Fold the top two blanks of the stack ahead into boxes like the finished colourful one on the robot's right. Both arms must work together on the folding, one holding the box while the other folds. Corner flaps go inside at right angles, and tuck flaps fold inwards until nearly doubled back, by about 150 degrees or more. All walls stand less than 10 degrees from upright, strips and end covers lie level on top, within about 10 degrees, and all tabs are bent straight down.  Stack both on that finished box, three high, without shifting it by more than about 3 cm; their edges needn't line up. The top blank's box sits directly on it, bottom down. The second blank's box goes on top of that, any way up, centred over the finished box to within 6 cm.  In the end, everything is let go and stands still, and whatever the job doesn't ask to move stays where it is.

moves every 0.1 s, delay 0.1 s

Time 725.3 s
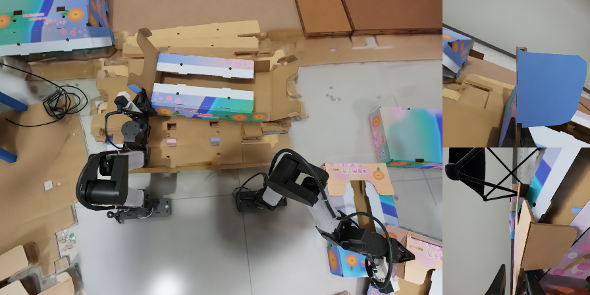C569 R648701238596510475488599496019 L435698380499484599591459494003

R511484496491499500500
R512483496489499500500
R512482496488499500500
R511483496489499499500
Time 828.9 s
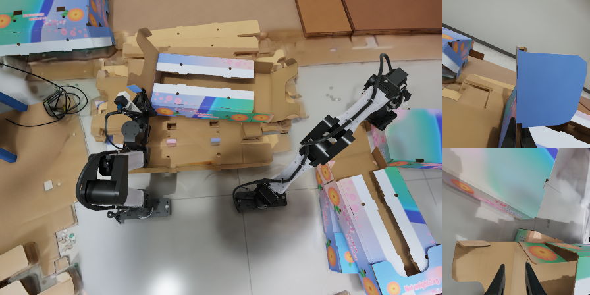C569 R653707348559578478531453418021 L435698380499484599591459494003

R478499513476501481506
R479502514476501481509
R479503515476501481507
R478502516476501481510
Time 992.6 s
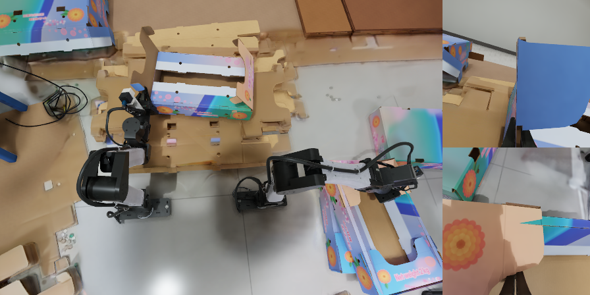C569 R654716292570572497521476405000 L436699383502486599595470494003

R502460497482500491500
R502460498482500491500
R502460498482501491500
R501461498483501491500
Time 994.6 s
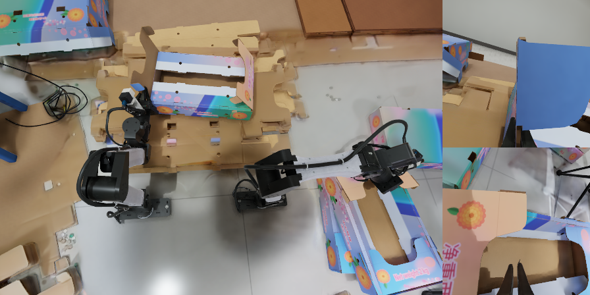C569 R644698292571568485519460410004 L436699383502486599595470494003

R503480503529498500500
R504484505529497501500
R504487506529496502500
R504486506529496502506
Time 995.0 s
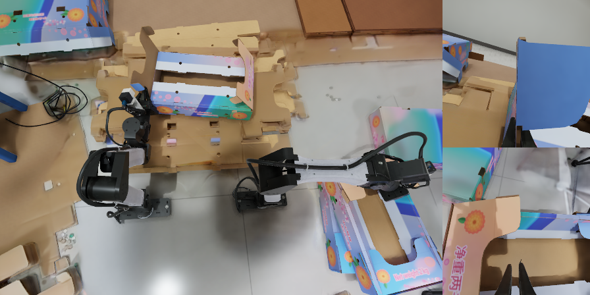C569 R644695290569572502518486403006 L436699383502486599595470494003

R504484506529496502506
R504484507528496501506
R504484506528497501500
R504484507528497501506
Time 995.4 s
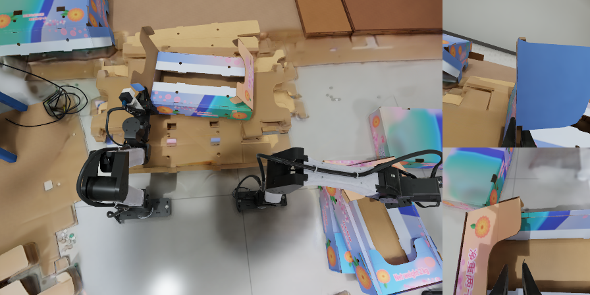C569 R646695289565573522518513402014 L436699383502486599595470494003

R505483506528497501505
R505483506529497502507
R504483506529497502505
R505483506529497501507
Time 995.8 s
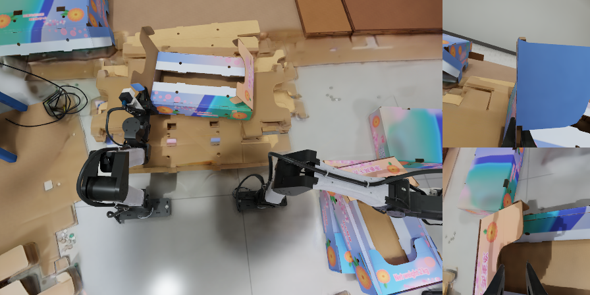C569 R648695288562568540515539409022 L436699383502486599595470494003

R504483506528497501505
R505482506528497501507
R505481505528497501505
R506482506524497500507
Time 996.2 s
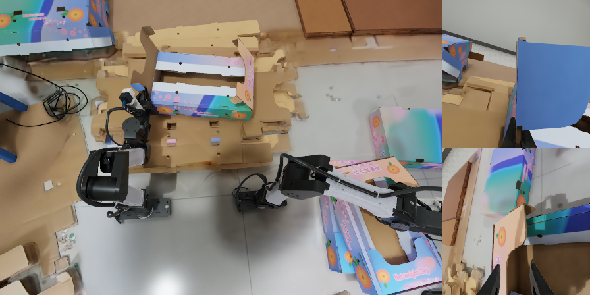C569 R650695289558558556512563423031 L436699383502486599595470494003

R506483507520498499505
R507483507517498498500
R505486505514498499500
R502490503511498500500
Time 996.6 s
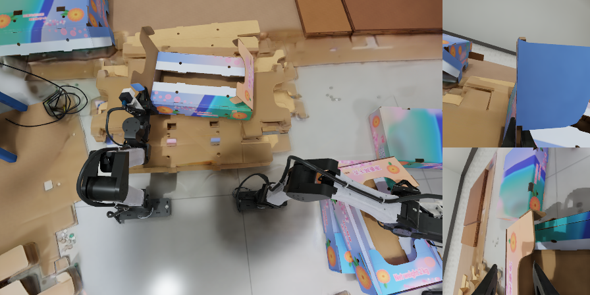C569 R652694290557548566511576435036 L436699383502486599595470494003

R501490501507499498500
R500488500504499497500
R498489499503499497500
R498490499503499498500
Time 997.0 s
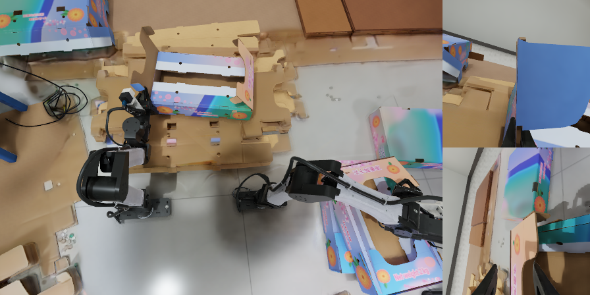C569 R653694291556545569511579440036 L436699383502486599595470494003

R498491499503499498500
R498492499
R499493500
R499494500
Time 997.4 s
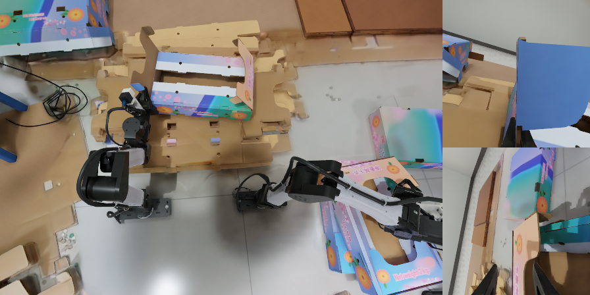C569 R653693291556543571511580442036 L436699383502486599595470494003

R500495500
R500495499
R500496499
R500498500
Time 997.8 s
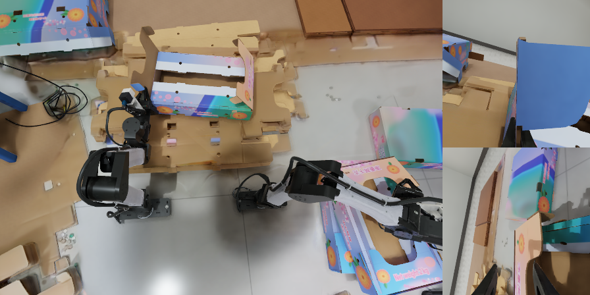C569 R652692291556542571512581442036 L437699383502486599595470494003

hold
hold
R501506498506500501500
R502513496513501502500
R502521495519501504500
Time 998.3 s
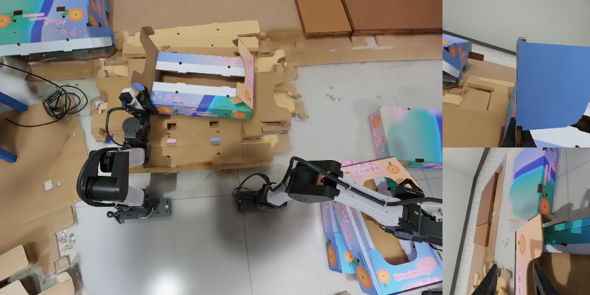C569 R653691290557540571514581443036 L437699383502486599595470494003

R499531497525500509500
R504532506523499511500
R507531514520499512500
R503524515515499511500
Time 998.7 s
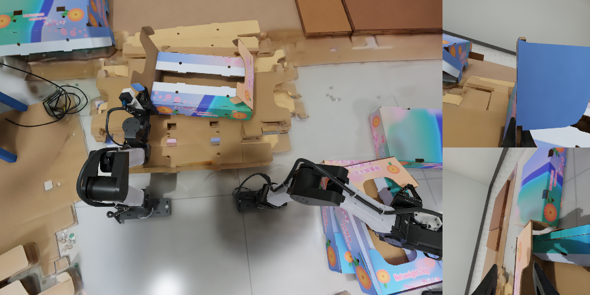C569 R656695288559526576516589457036 L437699383502486599595470494003

R502521518511499512495
R504520519508499511495
R506520519505499509500
R504522514504500509500
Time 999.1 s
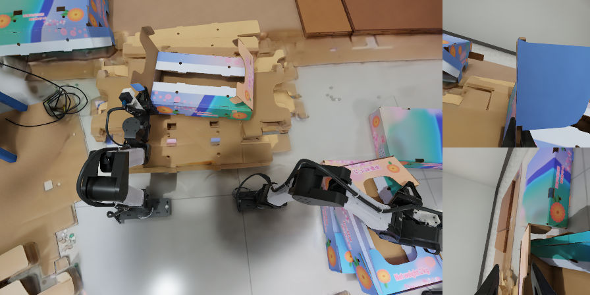C569 R658696292558522578514592464032 L437699383502486599595470494003

R504523511503501508494
R505523510502501507494
R505523511502501508500
R505523511502501508500
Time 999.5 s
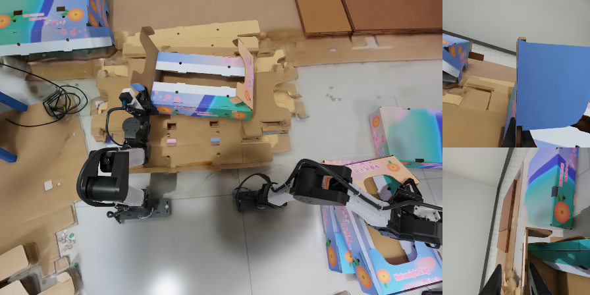C569 R659697295557521579513593466027 L437699383502486599595470494003

R505523510501501507500
R505524509501501507500
R503523507501501507500
R502522505501501507500
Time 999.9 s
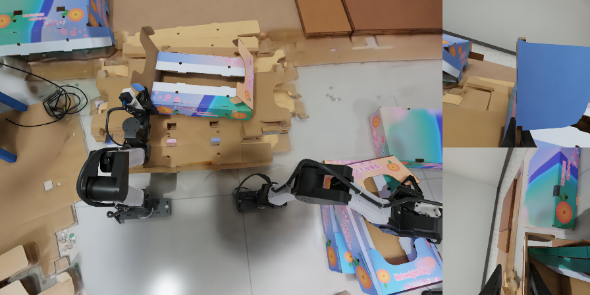C569 R661697297557521580512593466027 L437699383502486599595470494003

R501521504501501506486
R501521504501501506486
R501521504501501506493
R501521504501501506500
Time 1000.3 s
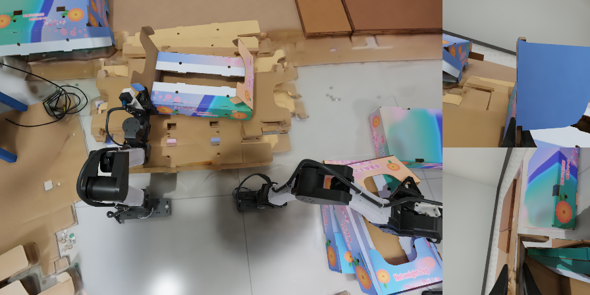C569 R661698297557521579511594467013 L437699383502486599595470494003

R501517503500501505500
R500510502
R500504501
hold
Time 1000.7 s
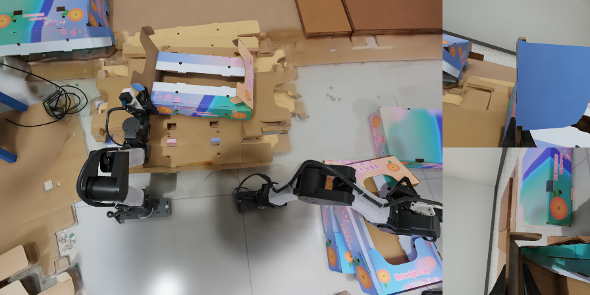C569 R661703298556524579506594467013 L437699383502486599595470494003

hold
hold
hold
R500499500500500499494
R500499500500500499494
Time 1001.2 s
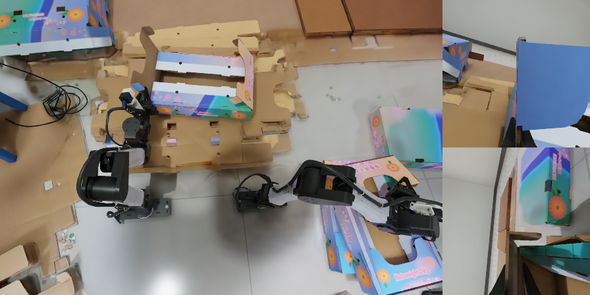C569 R661703298557524579506594467011 L437699383502486599595470494003

hold
hold
hold
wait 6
R500499500500500500495
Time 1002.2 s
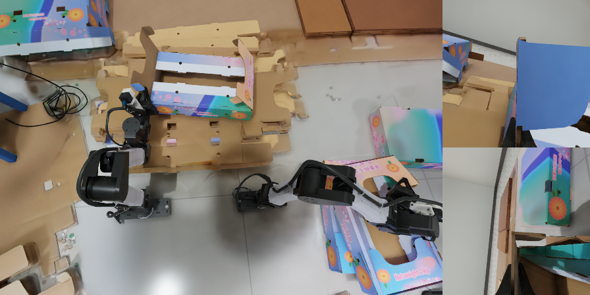C569 R661703298557524579506594467005 L437699383502486599595470494003

R500499500500500500495
hold
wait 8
R499495502495500499498
R499492505490500498498
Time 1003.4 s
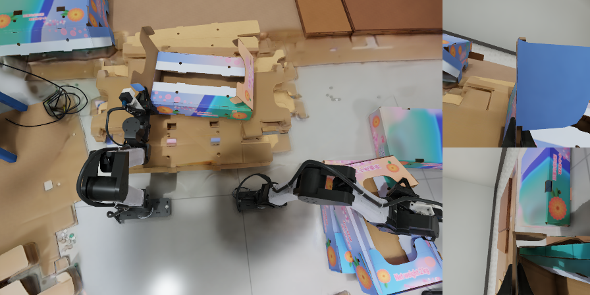C569 R661703298557524579506594467003 L437699383502486599595470494003

R499487506486500496498
R500485506483501494498
R501486505482502493498
R502486504481502493498
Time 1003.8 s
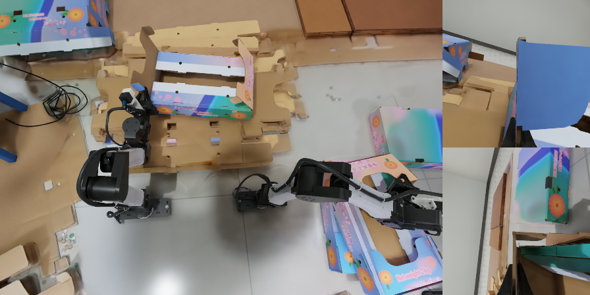C569 R660701302555532577508590457003 L437699383502486599595470494003

R502486504481503493498
R502486504480503493498
R502486506480503493498
R502487506480503493498
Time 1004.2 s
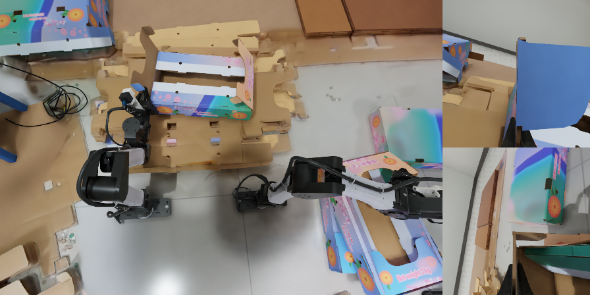C569 R659698305556542572511581443003 L437699383502486599595470494003

R502488507480503493498
R502488507480503493498
R502488507480504493498
R502488506479504493498
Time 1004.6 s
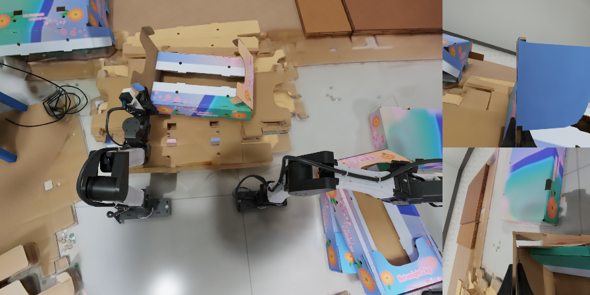C569 R658696311557552564515570430003 L437699383502486599595470494003

R501488506479504493498
R502489506480504493498
R501490506480504493498
R501490506480504493498
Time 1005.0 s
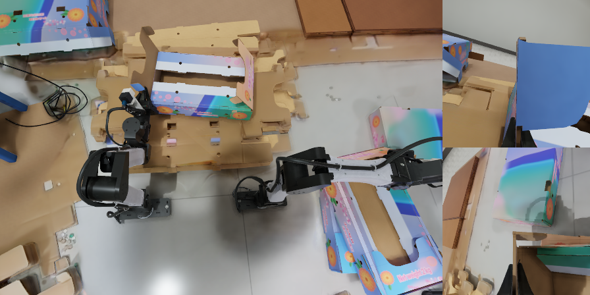C569 R656695317558560555518556419003 L437699383502486599595470494003

R501490507480504493498
R501491507480504493498
R501491507480504492498
R501491507480504492498
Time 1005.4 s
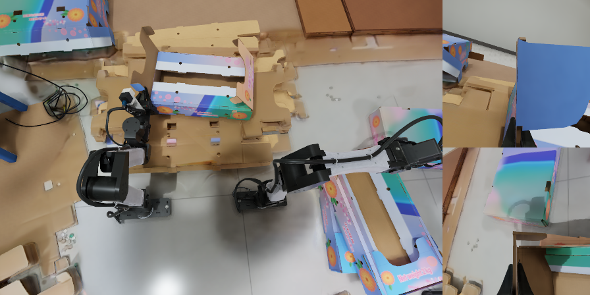C569 R655695323560567544520541411003 L437699383502486599595470494003

R501491507480504492498
R502492507480504492498
R502493507481504493498
R503495508481504493498
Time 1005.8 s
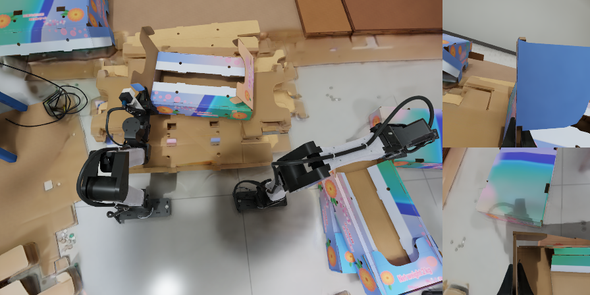C569 R653695329564570532522522405003 L437699383502486599595470494003

R504497508482504494498
R504502510482504495498
R503504511482504495498
R503505511482504495498
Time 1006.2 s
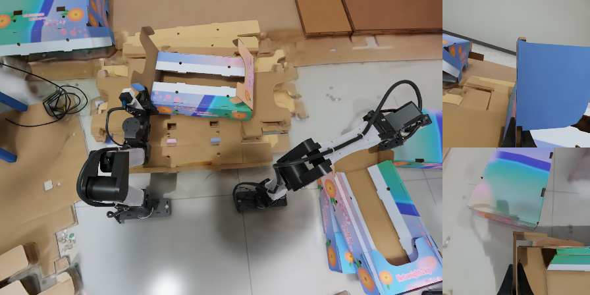C569 R652696335568571519523504403003 L437699383502486599595470494003

R503505510482504495498
R504504510483504495498
R504504510482504495498
R504505509482504495498
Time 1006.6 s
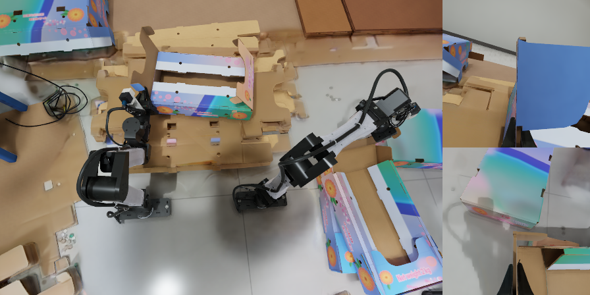C569 R651699341570571507523487404003 L437699383502486599595470494003

R504505509482504494498
R504505508482503494498
R504506508482503494498
R504506508482503494498
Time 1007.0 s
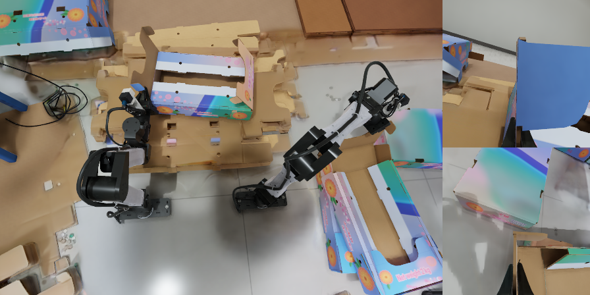C569 R650702346573568495522470407003 L437699383502486599595470494003

R504507508481503494498
R504508507481503494498
R504508507481503494498
R504508506481503494498
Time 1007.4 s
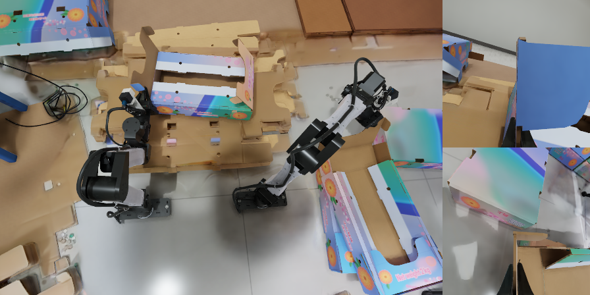C569 R649707350575564484520454413003 L437699383502486599595470494003

R504508506480503494498
R504509505480503494498
R504509505480503494498
R504509504480503494498
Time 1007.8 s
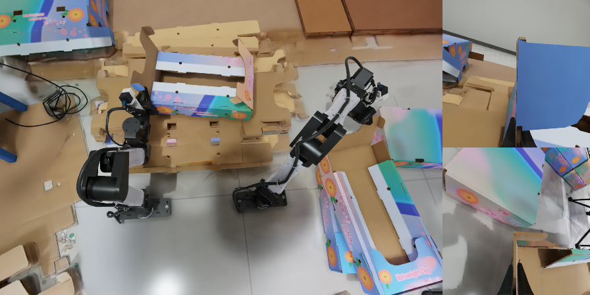C569 R649711354577558474519440422003 L437699383502486599595470494003

R505508503480503494498
R504508503480502493498
R504508502480502493498
R504507501479502493498
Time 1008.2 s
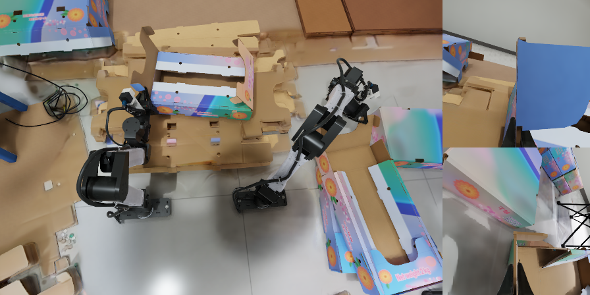C569 R648716357579550465517427433003 L437699383502486599595470494003

R506507501479503493498
R505507501479502494498
R505508500479502494498
R504508499478502494498
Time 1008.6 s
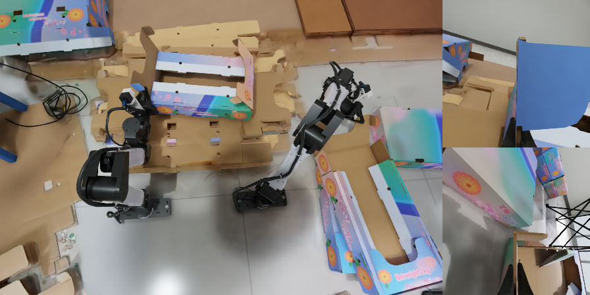C569 R648721360581541458513417445003 L437699383502486599595470494003

R505503498483502495498
R505502498484502494498
R505502498484502494498
R505503498484502495498
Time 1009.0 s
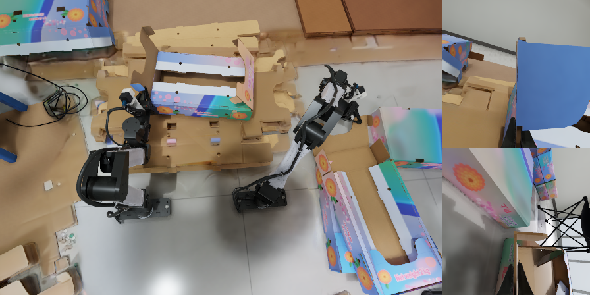C569 R648724361582533453511411456003 L437699383502486599595470494003

R504501497487501496498
R504500497488501495498
R503501497486501496498
R503505497485502496498
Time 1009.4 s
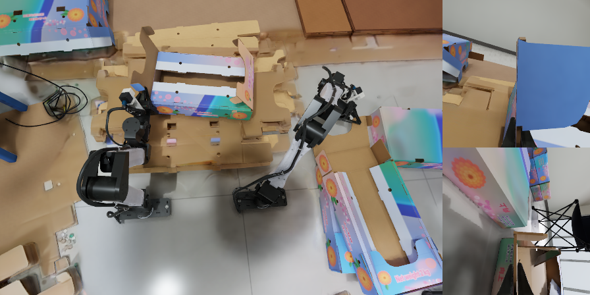C569 R648726361583527451509407464003 L437699383502486599595470494003

R503507499485501496498
R504502499490501495498
R504497497493501495498
R504496497494501496498
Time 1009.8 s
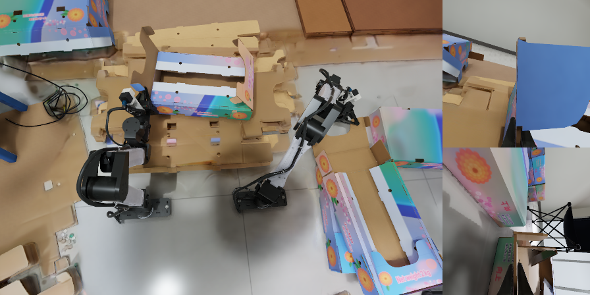C569 R648728361583522449508404472003 L437699383502486599595470494003

R504498497494501497498
R503499497494501497498
R503499497494501497498
R503499498495501498498
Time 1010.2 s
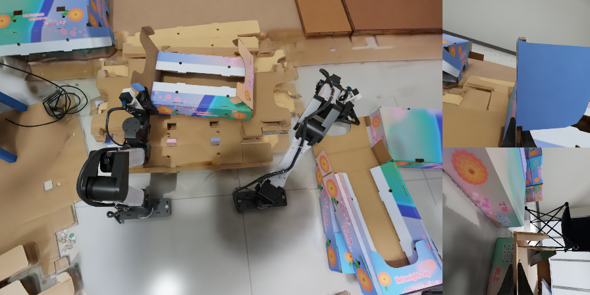C569 R648727361583520448507404473003 L437699383502486599595470494003

R502499499497501499498
R502498500
R501497501
hold
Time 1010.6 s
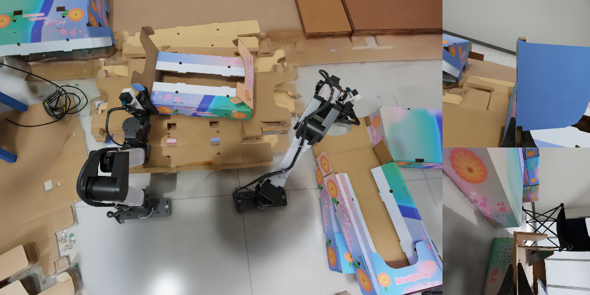C569 R649728361583517447505403478003 L437699383502486599595470494003

hold
hold
hold
hold
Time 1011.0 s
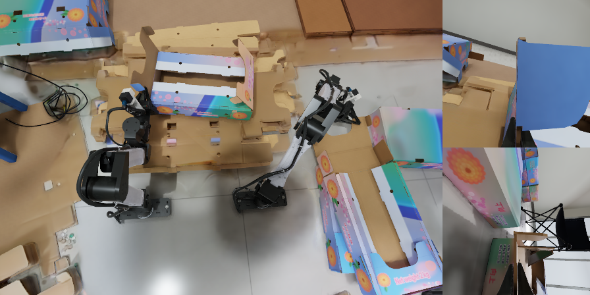C569 R649727361583516447505403478003 L437699383502486599595470494003

R500501500501500500514
R500502500501500500509
R500502500501500500505
hold
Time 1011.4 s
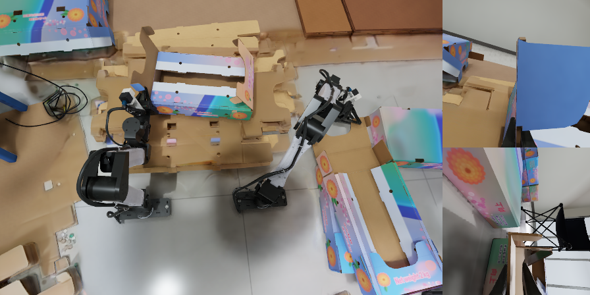C569 R649727361583516447505403478012 L437699383502486599595470494003

hold
hold
hold
R500500499500500501516
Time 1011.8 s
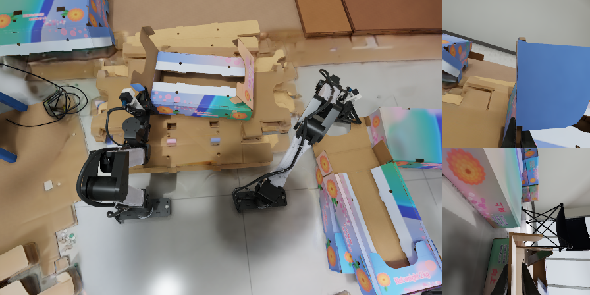C569 R649727361583517447505403477011 L437699383502486599595470494003

R499498499499500501516
R489498499499496500511
R479497500499492500500
R470490497495489502500
